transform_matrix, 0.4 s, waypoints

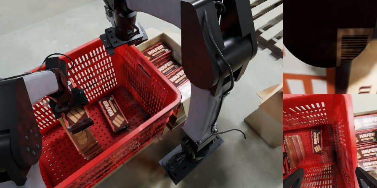R 393 -219 449, 28 -5 -96, -15 -99 1, 91. L 395 31 277, 17 -3 -99, -13 -99 1, 76. Camera -6 2 911, 40 -30 -87, -60 -80 0
right matrix: 0.948 -0.147 0.283 0.393 -0.139 -0.989 -0.050 -0.219 0.288 0.008 -0.958 0.449; gripper: 0.091
left matrix: 0.978 -0.126 0.166 0.395 -0.123 -0.992 -0.030 0.031 0.169 0.009 -0.986 0.277; gripper: 0.076

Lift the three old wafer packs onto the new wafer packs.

right matrix: 0.954 -0.138 0.267 0.392 -0.130 -0.990 -0.046 -0.283 0.271 0.009 -0.963 0.467; gripper: 0.092
left matrix: 0.983 -0.132 0.131 0.388 -0.131 -0.991 -0.016 -0.038 0.132 -0.002 -0.991 0.260; gripper: 0.072
